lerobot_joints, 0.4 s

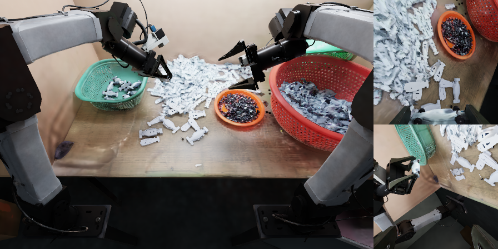R joints 5 103 90 -66 -61 39, 346 -131 225, 1 88 -48, -45 -42 -79, 86. L joints -19 113 98 -50 39 10, 402 62 175, 11 -70 -70, -65 -58 48, 62. Camera -84 -11 549, 60 0 -80, 0 -100 0
{"right_j1.pos": 5.4, "right_j2.pos": 102.8, "right_j3.pos": 89.6, "right_j4.pos": -65.7, "right_j5.pos": -60.6, "right_j6.pos": 38.8, "right_grip.pos": 93, "left_j1.pos": -18.8, "left_j2.pos": 112.5, "left_j3.pos": 97.6, "left_j4.pos": -49.9, "left_j5.pos": 39.0, "left_j6.pos": 10.4, "left_grip.pos": 68}

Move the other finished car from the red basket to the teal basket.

{"right_j1.pos": 4.3, "right_j2.pos": 103.7, "right_j3.pos": 90.7, "right_j4.pos": -66.4, "right_j5.pos": -58.3, "right_j6.pos": 37.4, "right_grip.pos": 94, "left_j1.pos": -9.6, "left_j2.pos": 121.5, "left_j3.pos": 115.2, "left_j4.pos": -62.9, "left_j5.pos": 9.3, "left_j6.pos": 2.7, "left_grip.pos": 60}
